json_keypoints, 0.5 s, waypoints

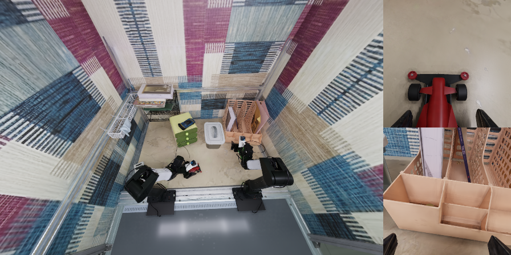R 369 -325 98, 95 -7 -32, -6 -100 4, 91. L 172 71 27, 16 -77 -62, -97 -25 6, 65. Camera -118 75 925, 63 0 -78, -3 -100 -2
{"right": {"points": [256.0, -316.1, 136.1, 372.9, -269.5, 95.8, 366.1, -379.8, 100.4]}, "left": {"points": [152.2, 162.8, 101.0, 130.7, 59.7, 29.4, 213.0, 81.3, 24.4]}}

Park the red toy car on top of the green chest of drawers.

{"right": {"points": [256.0, -316.1, 136.1, 373.0, -269.6, 95.9, 366.1, -379.9, 100.5]}, "left": {"points": [157.2, 159.5, 93.0, 143.6, 53.6, 25.2, 220.7, 74.3, 24.5]}}
